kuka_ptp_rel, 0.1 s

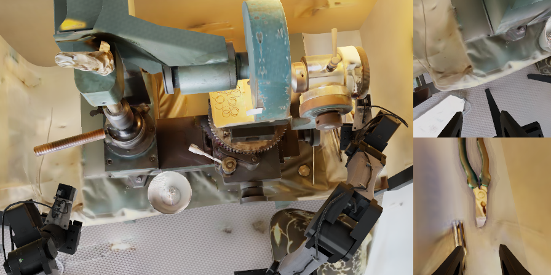R joints -39 110 65 -11 -11 -30, 377 -495 39, 54 -19 -82, -15 -98 13, 44. L joints 18 52 51 -69 15 36, 187 251 160, 38 -14 -91, -35 -94 0, 45. Camera 35 -55 1367, 26 -3 -97, -10 -99 0

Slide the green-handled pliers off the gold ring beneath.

R: PTP_REL {A1 0.53, A2 4.54, A3 3.01, A4 1.49, A5 -0.26, A6 0.67}
R: GRIP(44.1)
L: GRIP(44.6)
